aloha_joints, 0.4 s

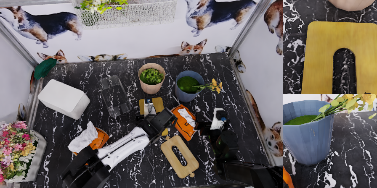R joints 0 86 7 64 3 3, 344 -306 93, 97 -3 -25, -4 -100 -4, 93. L joints -53 125 90 -30 -31 -48, 372 -41 54, 64 3 -77, 6 -100 1, 75. Camera 79 5 843, 47 -2 -88, -8 -100 -2
[-0.927, 2.174, 1.579, -0.519, -0.548, -0.844, 0.81, 0.007, 1.499, 0.128, 1.122, 0.050, 0.050, 1.00]

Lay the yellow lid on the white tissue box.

[-0.863, 2.210, 1.548, -0.495, -0.442, -0.777, 0.82, 0.007, 1.499, 0.128, 1.122, 0.050, 0.050, 1.00]
